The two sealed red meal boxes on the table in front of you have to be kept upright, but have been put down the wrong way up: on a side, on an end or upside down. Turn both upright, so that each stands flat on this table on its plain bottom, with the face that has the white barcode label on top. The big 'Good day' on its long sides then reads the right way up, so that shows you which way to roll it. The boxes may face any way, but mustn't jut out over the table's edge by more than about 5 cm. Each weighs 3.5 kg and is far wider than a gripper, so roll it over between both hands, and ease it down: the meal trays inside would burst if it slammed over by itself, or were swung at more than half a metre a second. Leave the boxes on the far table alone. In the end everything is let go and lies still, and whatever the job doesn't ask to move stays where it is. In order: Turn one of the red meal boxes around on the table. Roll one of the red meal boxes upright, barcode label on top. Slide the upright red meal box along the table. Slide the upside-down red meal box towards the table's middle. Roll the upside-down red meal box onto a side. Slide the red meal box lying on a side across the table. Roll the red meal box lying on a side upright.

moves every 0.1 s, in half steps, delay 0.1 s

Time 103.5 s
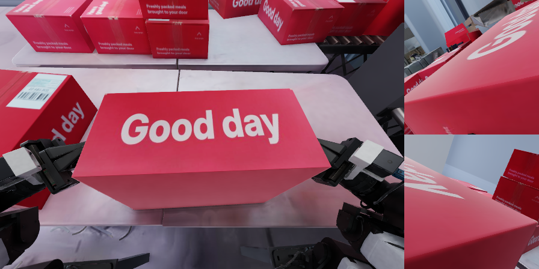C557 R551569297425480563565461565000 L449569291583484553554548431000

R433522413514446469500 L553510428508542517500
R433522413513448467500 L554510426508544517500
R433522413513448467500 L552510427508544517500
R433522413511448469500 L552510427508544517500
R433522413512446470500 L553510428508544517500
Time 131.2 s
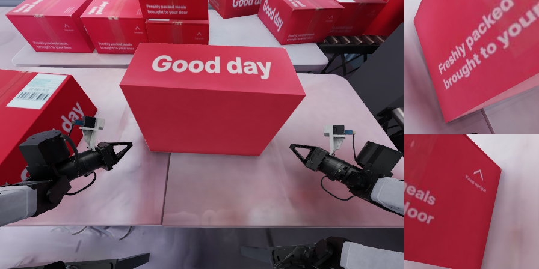C557 R573616314440531573570566529000 L446614312564537567574448457000

R373454441584462458500 L577454478582516530500
R385452475579468459500 L582442515577518524500
R404448506575480460500 L580448532568518519500
R440450531563494467500 L558454539554510511500
R469458535550506476500 L539452541545506506500
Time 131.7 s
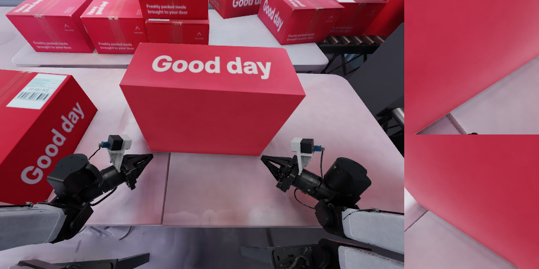C557 R546613305425519563566533568000 L463616306571526565570478432000

R496466528536512485500 L517452532534500501500
R507472522525512490500 L506460521526500500500
R508472514521508494500 L501468514518498501500
R506476508516504495500 L501476512514500502500
R504478505515502496500 L500478510511500501500
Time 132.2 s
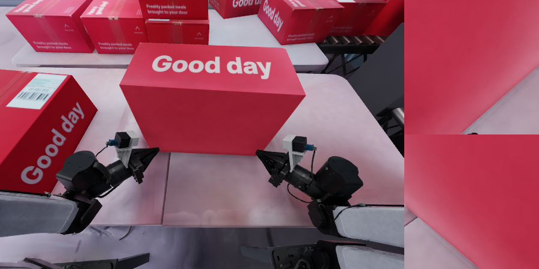C557 R543610308428516568570520569000 L467612309572519566569488429000

R502480503515502496500 L502478509510500500500
R502482503515502496500 L502480509510500500500
R502482503513502497500 L502480509510498500500
R501484502512500496500 L502480509510500500500
R500484500510500497500 L502480509510500500500
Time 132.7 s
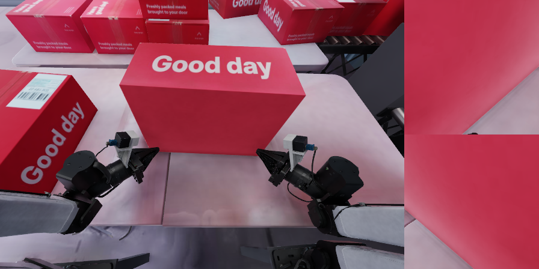C557 R544610309429516568570519569000 L467612309572519567569488429000

R500484500510500497500 L502480509510500500500
R500484500510500497500 L502480509510500500500
R500484500510500497500 L502480509510500500500
R500484500510500497500 L502480509510500500500
R500484500510500497500 L502480509510500500500
R500484500510500497500 L501482507509500498500
R500486500510500497500 L499486506507500499500
R500492500506500498500 L500492503
R500496500 L500494503
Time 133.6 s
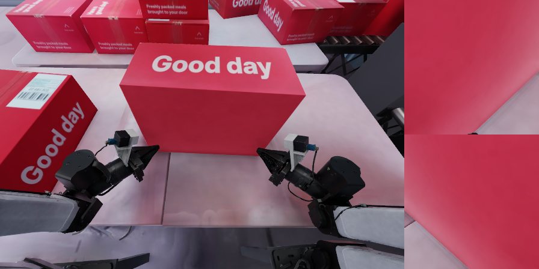C557 R543608309429514569570516570000 L467610310572517567569491428000

R502496499 L498496501
R502496499 L498496501
R500496500
hold
hold
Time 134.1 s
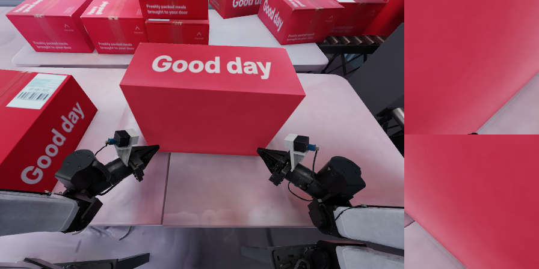C557 R543608309429514569570515570000 L467610310572516567569491428000

hold
R501498514 L499496516
R502498529 L500496530
R502498539 L501500537499500498500
R504502538 L500512536494500499500
R505498529503502500500 L495514526493498501500
R507496525504504499500 L494510522494498499500
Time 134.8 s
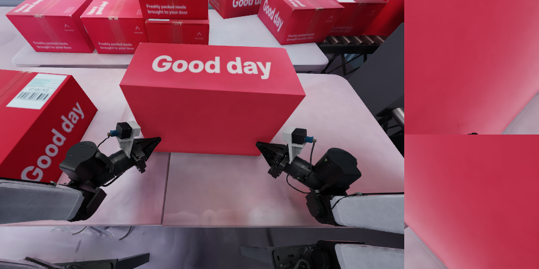C557 R544607314429514569570515570000 L468607316572513568569493428000

R511486524509508498500 L489500521497494500500
R515478526512512499500 L483494523502490499500
R524468534518516497500 L475478532509484498500
R533454545525522496500 L467462543515478496500
R536448553528524496500 L466456551518476497500
R538444562529526498500 L463452559519474495500
R537444577530524497500 L464452574522474496500
